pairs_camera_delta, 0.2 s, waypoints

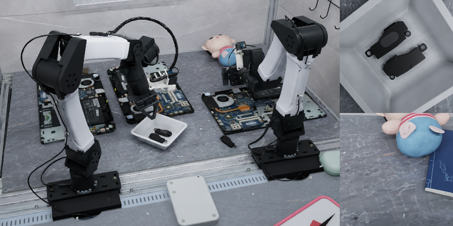R 240 -149 1562, -18 -21 96, 98 -15 15, 94. L -66 -8 1322, 24 71 67, 40 56 -73, 57. Camera 880, 0 -81 -58

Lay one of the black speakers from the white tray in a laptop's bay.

L: position x=+2 y=+5 z=-7 rotation rx=-1.5 ry=+1.4 rz=+0.4 grip=-1
